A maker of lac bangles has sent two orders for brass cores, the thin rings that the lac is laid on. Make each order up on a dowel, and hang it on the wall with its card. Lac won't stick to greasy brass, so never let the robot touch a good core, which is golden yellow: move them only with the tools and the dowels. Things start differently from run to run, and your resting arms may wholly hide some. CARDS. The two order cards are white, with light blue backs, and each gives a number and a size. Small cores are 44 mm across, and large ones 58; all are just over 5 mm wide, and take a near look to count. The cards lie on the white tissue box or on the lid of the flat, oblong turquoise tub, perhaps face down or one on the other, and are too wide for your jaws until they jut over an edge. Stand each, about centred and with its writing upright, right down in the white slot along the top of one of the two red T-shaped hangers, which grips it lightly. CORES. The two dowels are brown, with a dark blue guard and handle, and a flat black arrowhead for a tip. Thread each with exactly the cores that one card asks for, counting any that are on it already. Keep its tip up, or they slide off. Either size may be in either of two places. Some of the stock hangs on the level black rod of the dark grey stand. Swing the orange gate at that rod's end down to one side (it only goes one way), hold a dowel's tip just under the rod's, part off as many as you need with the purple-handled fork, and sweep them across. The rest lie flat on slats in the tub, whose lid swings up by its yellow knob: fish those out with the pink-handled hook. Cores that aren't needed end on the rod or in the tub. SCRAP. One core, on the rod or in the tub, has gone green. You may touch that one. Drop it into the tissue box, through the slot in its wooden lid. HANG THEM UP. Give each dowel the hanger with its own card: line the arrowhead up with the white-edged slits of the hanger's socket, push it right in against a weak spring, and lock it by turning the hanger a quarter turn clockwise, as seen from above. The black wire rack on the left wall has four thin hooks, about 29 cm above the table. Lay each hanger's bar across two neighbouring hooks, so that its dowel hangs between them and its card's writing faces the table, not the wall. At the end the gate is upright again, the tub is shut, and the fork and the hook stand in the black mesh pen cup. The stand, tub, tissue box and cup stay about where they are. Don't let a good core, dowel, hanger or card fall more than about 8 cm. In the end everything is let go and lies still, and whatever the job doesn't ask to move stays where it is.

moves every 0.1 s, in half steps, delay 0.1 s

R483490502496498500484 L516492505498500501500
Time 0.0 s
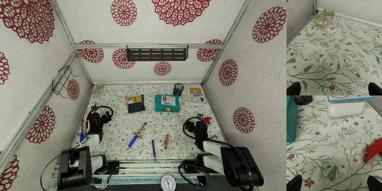C550 R597709356521555581597500475094 L421693363484545588596485525094

R467482502490498503484 L533484512496502502500
R444464505484496504460 L554472521495502503486
R438454506480500504468 L563452530496500505486
R435460496472502503483 L562444533497496506492
R463486486471508502500 L535460520497492504500
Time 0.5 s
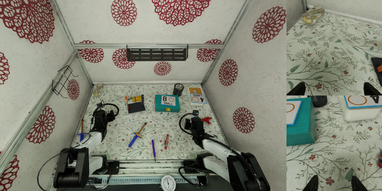C550 R586702359513559580599502483047 L432690367489548587597487519081

R466496475468508499494 L533472516494490505489
R459496470466506500494 L541478517489492506489
R440484473464502501500 L558468524489494506494
R455482479473504501500 L544468520494494505500
R459488474470506500500 L539470518494492505489
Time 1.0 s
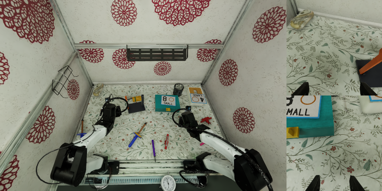C550 R572698357508572569599502487041 L445683371490550586598490517070

R458492468468506499500 L543474518490492507489
R440486468463502499500 L559466526490494507494
R456484476473504501500 L546468519494496505500
R455492467471502502500 L541472517492494506489
R453498459467500502500 L542474516490494507489
